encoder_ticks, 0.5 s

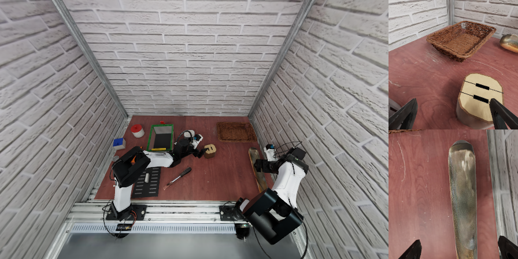R joints -48 72 58 -58 -17 -42, 218 -468 142, 42 -2 -91, -6 -100 0, 95. L joints -46 118 63 38 7 2, 381 -113 106, 58 -76 -30, -79 -61 1, 94. Camera -52 -55 810, 62 -1 -78, 0 -100 1
1506,2864,2706,1391,1849,1575,95,1529,3394,2766,2481,2122,2072,94

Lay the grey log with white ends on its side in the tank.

1506,2864,2706,1391,1849,1575,94,1480,3336,2742,2436,1819,1972,95
